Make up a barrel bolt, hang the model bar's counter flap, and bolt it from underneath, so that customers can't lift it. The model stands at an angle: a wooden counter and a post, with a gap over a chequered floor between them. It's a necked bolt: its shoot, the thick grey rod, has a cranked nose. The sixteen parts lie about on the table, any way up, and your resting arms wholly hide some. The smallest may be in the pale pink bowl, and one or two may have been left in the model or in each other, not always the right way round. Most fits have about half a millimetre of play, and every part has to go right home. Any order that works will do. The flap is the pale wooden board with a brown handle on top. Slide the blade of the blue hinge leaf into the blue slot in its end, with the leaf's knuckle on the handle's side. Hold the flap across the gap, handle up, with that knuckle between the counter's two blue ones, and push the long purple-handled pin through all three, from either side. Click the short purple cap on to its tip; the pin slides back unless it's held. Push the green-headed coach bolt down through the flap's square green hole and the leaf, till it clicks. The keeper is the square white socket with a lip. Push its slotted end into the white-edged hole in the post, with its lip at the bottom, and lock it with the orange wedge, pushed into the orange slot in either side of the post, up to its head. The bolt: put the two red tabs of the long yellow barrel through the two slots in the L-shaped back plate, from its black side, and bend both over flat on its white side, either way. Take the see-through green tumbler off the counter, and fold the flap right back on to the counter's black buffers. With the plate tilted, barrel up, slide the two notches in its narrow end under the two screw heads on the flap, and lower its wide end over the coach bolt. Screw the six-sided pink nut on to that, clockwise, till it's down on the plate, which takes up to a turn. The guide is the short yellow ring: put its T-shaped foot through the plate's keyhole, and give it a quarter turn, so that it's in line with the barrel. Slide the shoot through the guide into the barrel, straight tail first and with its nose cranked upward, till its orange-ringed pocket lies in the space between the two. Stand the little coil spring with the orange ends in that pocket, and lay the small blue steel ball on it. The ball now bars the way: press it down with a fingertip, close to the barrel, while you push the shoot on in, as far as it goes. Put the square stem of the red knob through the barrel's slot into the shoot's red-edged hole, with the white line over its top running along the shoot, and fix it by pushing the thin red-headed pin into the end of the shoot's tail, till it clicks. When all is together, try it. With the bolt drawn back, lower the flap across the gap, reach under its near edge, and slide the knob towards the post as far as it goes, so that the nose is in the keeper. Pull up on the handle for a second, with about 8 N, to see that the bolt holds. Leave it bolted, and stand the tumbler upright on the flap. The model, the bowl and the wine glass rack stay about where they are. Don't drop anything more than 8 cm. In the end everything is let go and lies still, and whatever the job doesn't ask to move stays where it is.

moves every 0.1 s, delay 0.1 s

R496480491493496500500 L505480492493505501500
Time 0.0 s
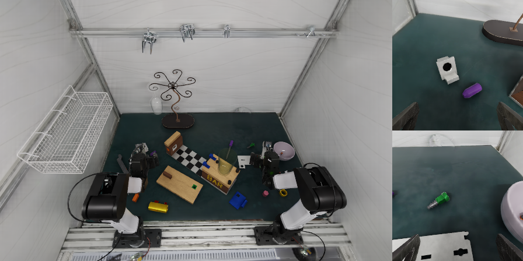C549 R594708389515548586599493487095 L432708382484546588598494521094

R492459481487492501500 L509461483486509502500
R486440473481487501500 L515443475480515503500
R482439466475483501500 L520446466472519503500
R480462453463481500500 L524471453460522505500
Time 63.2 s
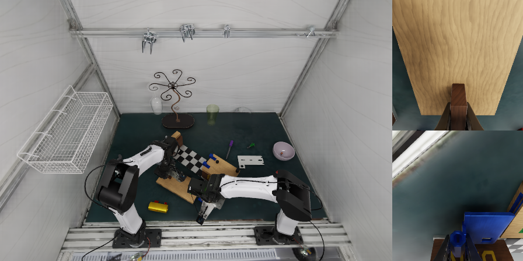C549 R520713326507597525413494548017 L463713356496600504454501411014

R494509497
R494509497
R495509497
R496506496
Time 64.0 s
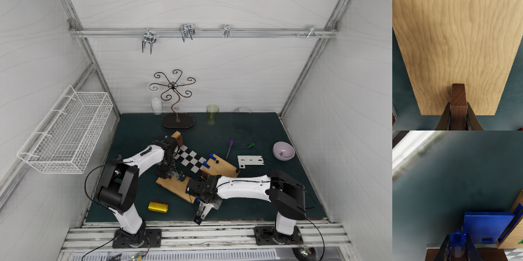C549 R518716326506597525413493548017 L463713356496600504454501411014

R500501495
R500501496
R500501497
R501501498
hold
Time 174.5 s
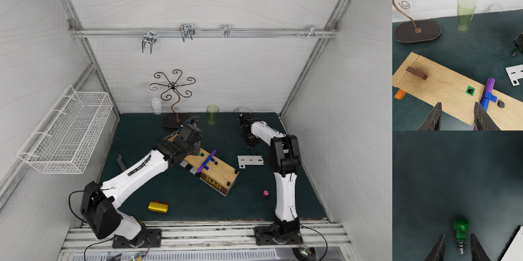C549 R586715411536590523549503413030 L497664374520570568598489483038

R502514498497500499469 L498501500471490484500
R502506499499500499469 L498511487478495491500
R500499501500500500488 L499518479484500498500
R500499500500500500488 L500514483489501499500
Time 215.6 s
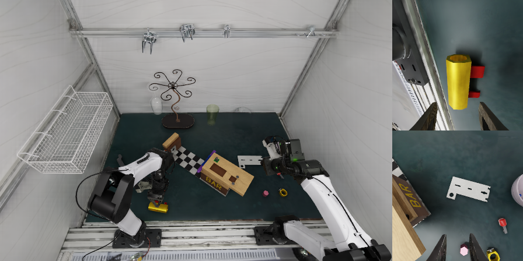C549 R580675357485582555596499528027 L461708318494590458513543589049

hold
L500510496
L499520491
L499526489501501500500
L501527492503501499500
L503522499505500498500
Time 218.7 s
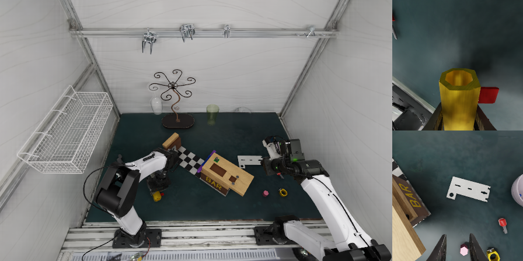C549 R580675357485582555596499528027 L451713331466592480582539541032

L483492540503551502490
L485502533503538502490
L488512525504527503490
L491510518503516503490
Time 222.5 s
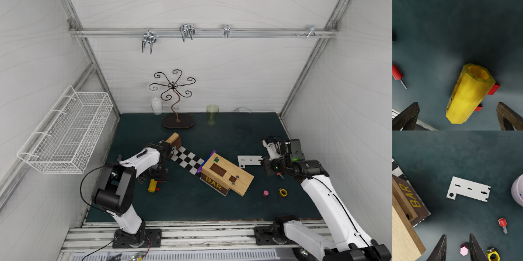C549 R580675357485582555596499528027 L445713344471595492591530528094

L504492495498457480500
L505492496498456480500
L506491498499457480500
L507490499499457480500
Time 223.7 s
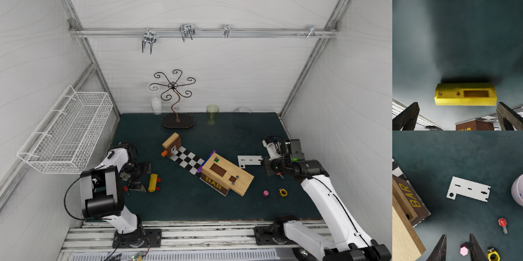C549 R580675357485582555596499528027 L443711344532594493508505600094

L507492502503499496500
L506493501503500497500
L505494501502501498500
L504496500
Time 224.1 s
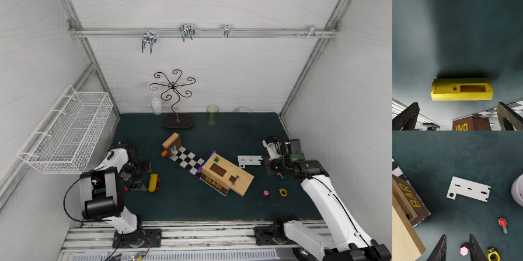C549 R580675357485582555596499528027 L444709345535594496506502600094

L502499499
hold
hold
hold
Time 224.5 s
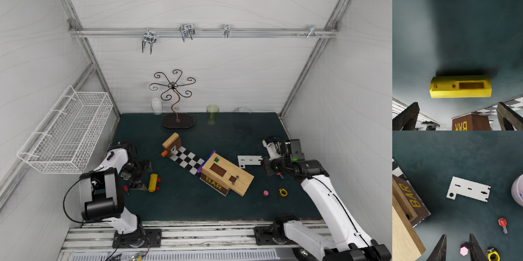C549 R580675357485582555596499528027 L444709345536593496506501600094

R503511510496488495540 L502504501500497500500
R506523520492476490540 L505508503500494500500
R508531529490466486531 L504508503500494500500
R505531532491459485511 L503505504501496501500
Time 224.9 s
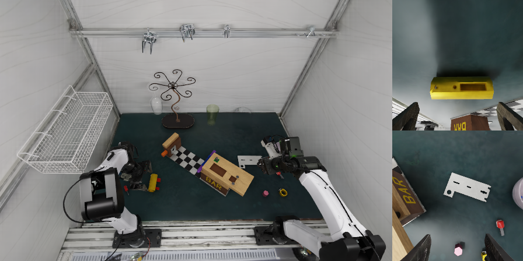C549 R582681360484587547593497537069 L445710344536593496503503600094

R503526532493455485506 L504510505502498501500
R503519534496454486500 L506518504
R504522533494454485500 L507521503
R506527529491454485500 L506521505
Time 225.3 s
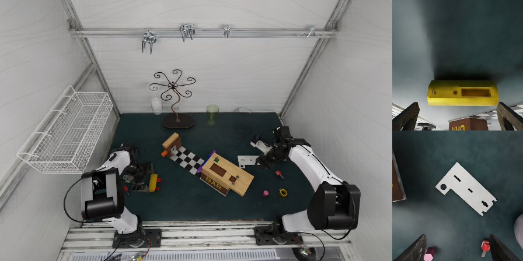C549 R584694373483595527565491575078 L447713344536593498501502600094

R509529527490455484500 L505521504
R511531525489455483500 L506523500
R513532522488456483500 L504520494495499501500
R513532521486456482500 L503518490493499501500
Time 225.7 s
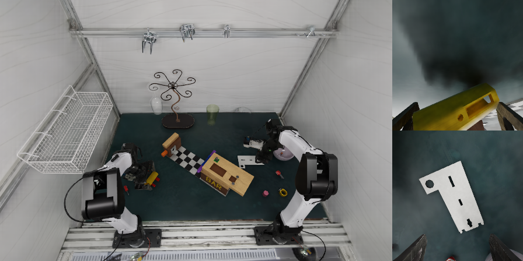C549 R585703383488598514533491594078 L448715349536593505501494600094

R510521509489468487500 L501516487492499501500
R505510498492479492500 L501514485491500501500
R502501489494488496500 L500514484491500501500
R500498490495493498500 L500514484491500501500
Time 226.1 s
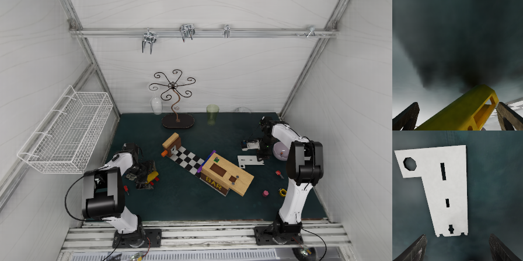C549 R588710389497600505504495600078 L449716350537593506501493600094

R499498492496496498500 L500512484491500501460
R499498493496497499500 L499506489494500502460
R499498494497498499500 L499499499499500501460
R499499496 L499496506503500500460
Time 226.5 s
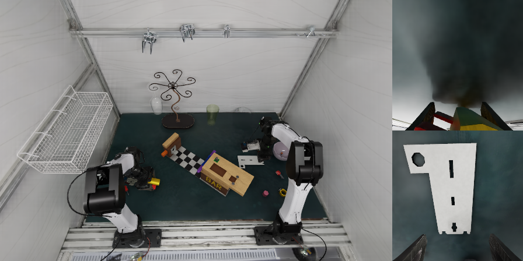C549 R588710388498600502500498600078 L449720344536593495501505600051

R499501497 L499496509504500500460
L500500507504500500464
L500500507504500500464
L499500507504500500464
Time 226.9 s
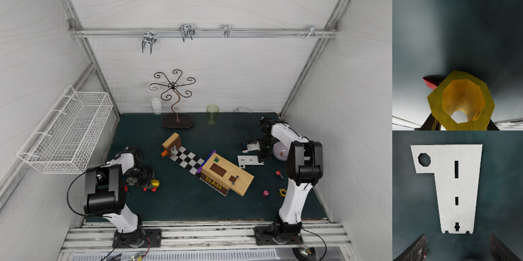C549 R588709387499600501499499600078 L449719344536593495500505600037

L499490507504500500490
L499481506504500500490
L500470508504500499490
L501461509504500498490
L509450515506501492490
L517444518508503485490
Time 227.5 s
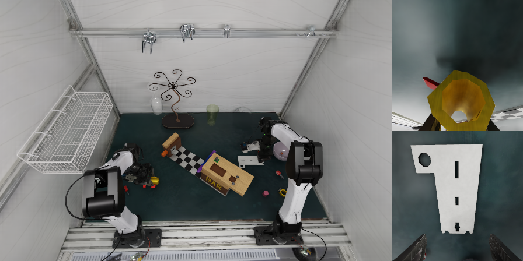C549 R588709387499600501499499600078 L448713347535593500500500600037

L527438524510504477490
L533433528512505472490
L536431529513506469490
L537431530512506468490
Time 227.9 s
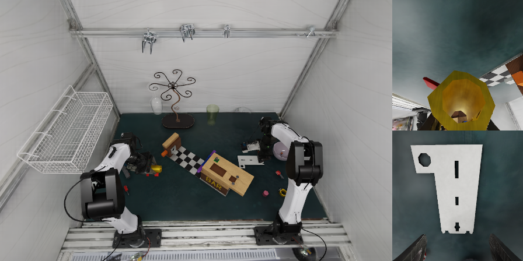C549 R588709387499600501499499600078 L454697357550586509503488599037

L537432530512507467490
L537430531512507466490
L537428531514507466490
L537425531514507465490
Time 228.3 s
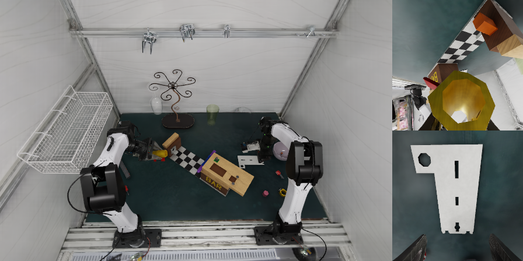C549 R588710387499600501499499600078 L462680368571568517503474596037

L538424530515507465490
L538422531515507464490
L536421532515507464490
L534419534516507464490
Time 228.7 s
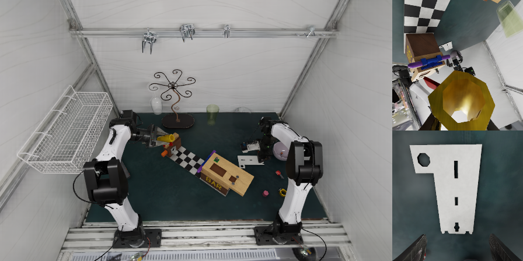C549 R588710387499600501499499600078 L472662378588543520499460592037

L523436524513506473490
L513453513510506481490
L505469503506505488490
L503477500505505492490
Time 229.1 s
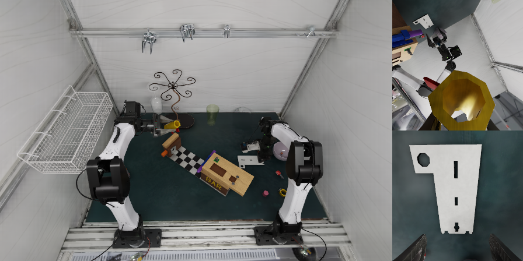C549 R588710387499600501499499600078 L478649386595522521491453588037

L502481498504504493490
L502483498504504494490
L502484498504503495490
L501488498504503497490
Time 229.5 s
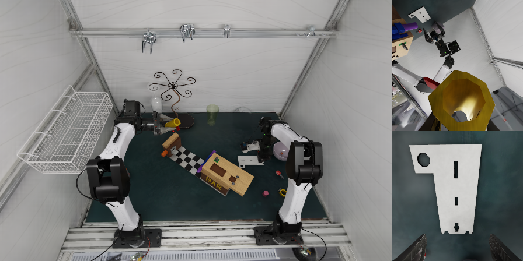C549 R588710387499600501499499600078 L479647386596518520491453588037

L501491498503502499490
L500495499
hold
L500505499
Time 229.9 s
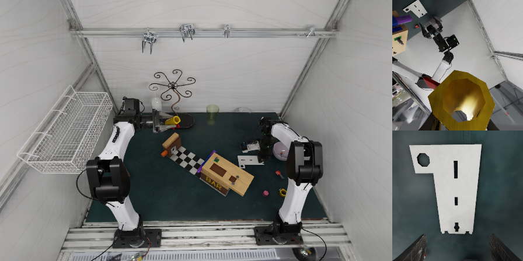C549 R588710387499600501499499600078 L479643386597515518491449586037

L500505500
L500504500
L500503501
L500502501
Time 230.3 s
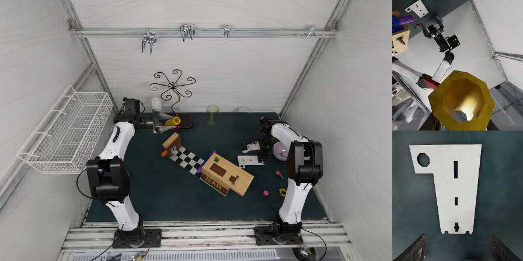C549 R588710387499600501499499600078 L479643386597515518492450586037

hold
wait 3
L495513496513501507490
L491525492525504514490
L487536488535506520490
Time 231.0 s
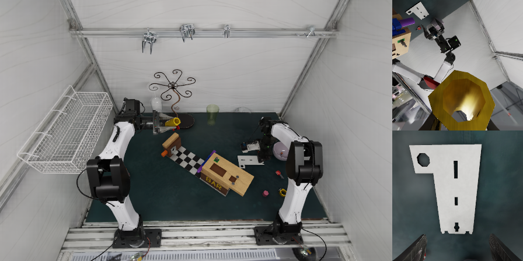C549 R588710387499600501499499600078 L479645385597517518494446584037

L486542486540507524490
L483544485543507526490
L483545483544507527490
L483538482547508527490
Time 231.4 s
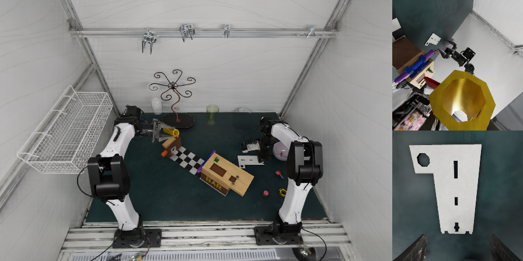C549 R588710387499600501499499600078 L476660382593531519514422561037

L482530484550508527490
L481528489553508527490
L481530492553508527490
L481531495553508527490
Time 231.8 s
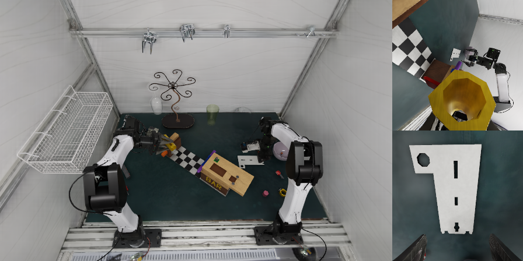C549 R588710387499600501499499600078 L472674374586545525539411525037

L481530498554508528490
L480527501554508528490
L479525502555508528490
L479523504556508528490
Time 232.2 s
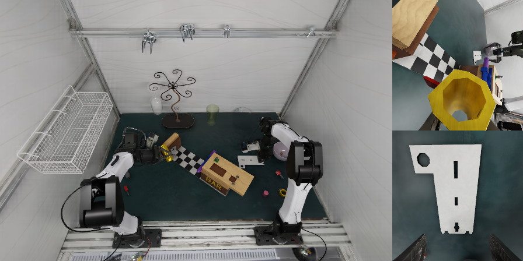C549 R588710387499600501499499600078 L468689368577551538560421485037

L480523504556508528490
L480521505557508529490
L480518506558508529490
L481513509554506526490
